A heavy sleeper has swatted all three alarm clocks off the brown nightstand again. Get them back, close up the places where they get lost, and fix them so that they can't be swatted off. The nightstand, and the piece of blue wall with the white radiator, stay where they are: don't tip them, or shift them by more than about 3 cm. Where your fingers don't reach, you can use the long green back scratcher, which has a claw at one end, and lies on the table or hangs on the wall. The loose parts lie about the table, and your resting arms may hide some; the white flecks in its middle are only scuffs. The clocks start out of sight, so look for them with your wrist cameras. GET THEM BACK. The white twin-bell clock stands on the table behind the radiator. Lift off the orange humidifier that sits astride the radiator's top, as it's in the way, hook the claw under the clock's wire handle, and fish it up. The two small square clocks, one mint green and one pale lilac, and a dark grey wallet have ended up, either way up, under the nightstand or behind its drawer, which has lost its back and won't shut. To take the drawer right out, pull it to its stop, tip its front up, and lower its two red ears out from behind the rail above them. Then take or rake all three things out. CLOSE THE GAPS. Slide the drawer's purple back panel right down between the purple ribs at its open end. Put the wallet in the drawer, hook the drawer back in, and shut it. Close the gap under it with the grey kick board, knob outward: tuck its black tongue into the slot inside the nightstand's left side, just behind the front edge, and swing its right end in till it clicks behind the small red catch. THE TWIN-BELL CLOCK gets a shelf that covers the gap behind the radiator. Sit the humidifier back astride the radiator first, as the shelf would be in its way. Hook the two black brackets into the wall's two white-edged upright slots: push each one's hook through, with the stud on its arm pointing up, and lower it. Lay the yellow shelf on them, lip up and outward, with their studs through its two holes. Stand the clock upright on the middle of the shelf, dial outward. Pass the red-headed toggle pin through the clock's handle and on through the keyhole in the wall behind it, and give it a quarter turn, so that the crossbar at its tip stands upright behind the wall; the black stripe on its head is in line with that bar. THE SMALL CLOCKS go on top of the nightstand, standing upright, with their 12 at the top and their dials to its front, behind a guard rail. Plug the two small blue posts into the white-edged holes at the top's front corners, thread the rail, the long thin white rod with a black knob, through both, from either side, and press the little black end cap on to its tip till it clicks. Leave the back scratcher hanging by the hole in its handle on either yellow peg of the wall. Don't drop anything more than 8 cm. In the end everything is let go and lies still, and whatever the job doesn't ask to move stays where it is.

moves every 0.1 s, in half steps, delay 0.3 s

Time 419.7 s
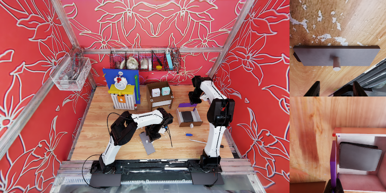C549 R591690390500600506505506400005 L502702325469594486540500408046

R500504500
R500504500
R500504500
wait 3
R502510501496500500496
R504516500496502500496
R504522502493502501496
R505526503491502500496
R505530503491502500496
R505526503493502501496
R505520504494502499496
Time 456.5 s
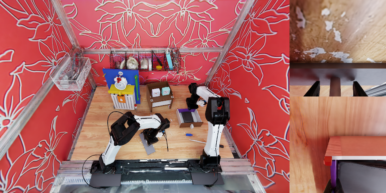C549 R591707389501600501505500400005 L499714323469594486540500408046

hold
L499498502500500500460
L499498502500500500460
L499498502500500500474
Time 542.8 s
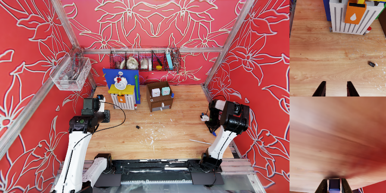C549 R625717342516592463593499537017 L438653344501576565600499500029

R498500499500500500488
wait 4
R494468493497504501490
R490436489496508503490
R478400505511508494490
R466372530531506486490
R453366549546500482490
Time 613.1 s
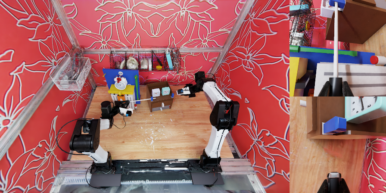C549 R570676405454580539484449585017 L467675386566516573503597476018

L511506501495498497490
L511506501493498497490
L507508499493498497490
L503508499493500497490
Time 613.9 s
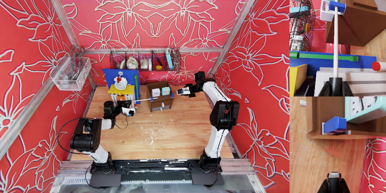C549 R570676405454580539484449585017 L470675387566516574503597477018

L499506497493500497490
L499506497495500497490
L499504497
L498504499
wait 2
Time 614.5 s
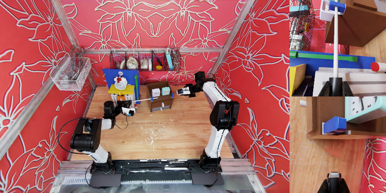C549 R570676405454580539484449585017 L470675387566516574504597475018

L504502502500498500490
L509502504
L515500505
L520500505
L522500506500496500490
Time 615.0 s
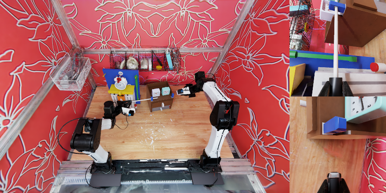C549 R570676405454580539484449585017 L470676387566516574505596474018

L522500506
L522500506
L522500506
L522500506
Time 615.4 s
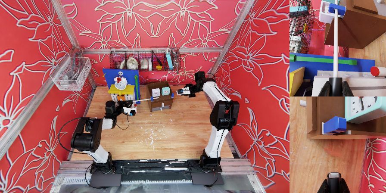C549 R570676405454580539484449585017 L473676387566517574505596474018

L522500506
L521500508
L521500508
L519502507
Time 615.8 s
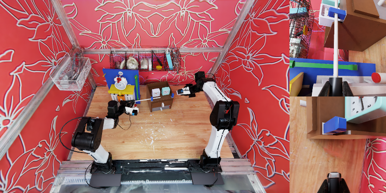C549 R570676405454580539484449585017 L476675388565517574505596474018

L520502505
L514502504
L514502502
L517502501
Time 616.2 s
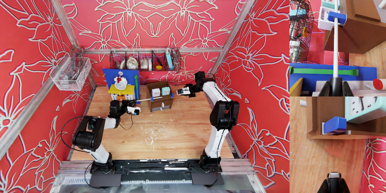C549 R570676405454580539484449585017 L480675388565517574505596474018

L517502501
L514502502
L508502502
L506502501
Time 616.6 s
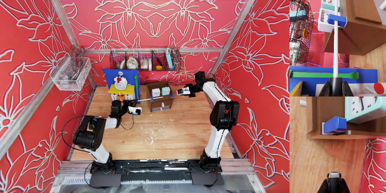C549 R570676405454580539484449585017 L482675388565517574504597474018

L504502500
L504502502
L504502502
hold
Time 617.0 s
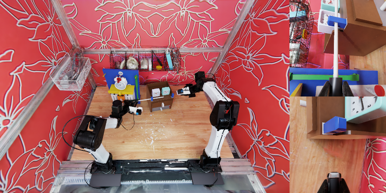C549 R570676405454580539484449585017 L482675388565517574504597474018

hold
hold
hold
L504502502
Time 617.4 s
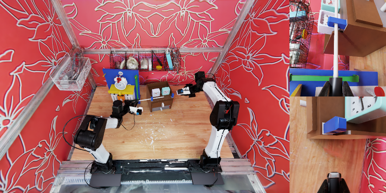C549 R570676405454580539484449585017 L483675389565517574505596474018

L509502504500498500490
L514500507
L517500506
L517500506
L518500504
L518502504
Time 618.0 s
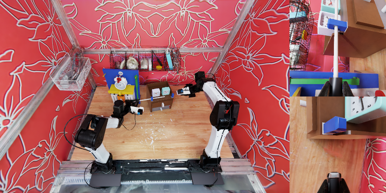C549 R570676405454580539484449585017 L485675389565516575505597474018

L518502504
L518502504498496499490
L518502504
L517502506
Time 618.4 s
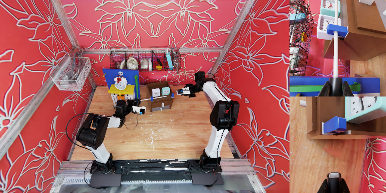C549 R570676405454580539484449585017 L488675390564516575505597475018

L517502506
L515502505
L515502505
L511502505
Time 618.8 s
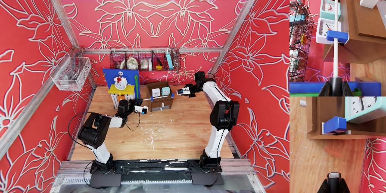C549 R570676405454580539484449585017 L492675390564516575505597475018

L512502503
L513500501
L513500501498500499490
L508502502
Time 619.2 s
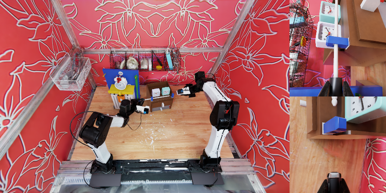C549 R570676405454580539484449585017 L495675391563516576505597476018

L504500500
hold
hold
L504502502
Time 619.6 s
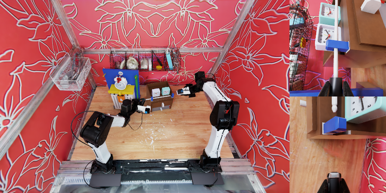C549 R570676405454580539484449585017 L496675391563516576504597476018

L507500503
L512502503
L512502503497500496490
L512502503
L510502502
L512502503
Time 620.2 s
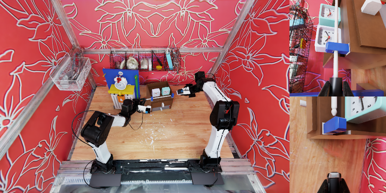C549 R570676405454580539484449585017 L498675391563516576504597476018

L512502503
L512500503
L513500501497502496490
L508500502
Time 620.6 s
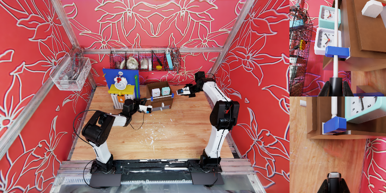C549 R570676405454580539484449585017 L499675392563516576505597476018

L506500501
L504500500
L504500500
L504500500
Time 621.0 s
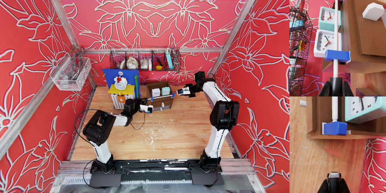C549 R570676405454580539484449585017 L501675392564516575506597475018

L504500500
L504500500
hold
hold
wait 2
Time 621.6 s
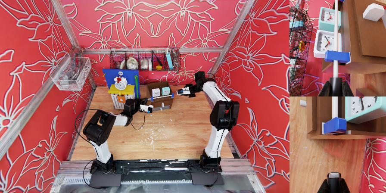C549 R570676405454580539484449585017 L501675392564516575506597475018

L498502499499500502490
L498504499498500504490
hold
L498504499497500505490
L498502499
L498500499498498504490
L500500500
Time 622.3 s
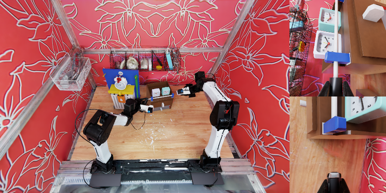C549 R570676405454580539484449585017 L501675392564516575505597474018

L504500500
L506500501
L509500500
L513498501
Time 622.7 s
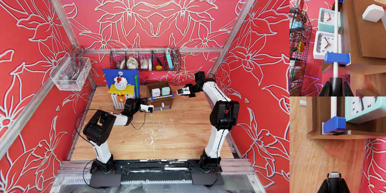C549 R570676405454580539484449585017 L502675392564517575505596474018

L514498502503500504490
L511498501
L506500501
hold
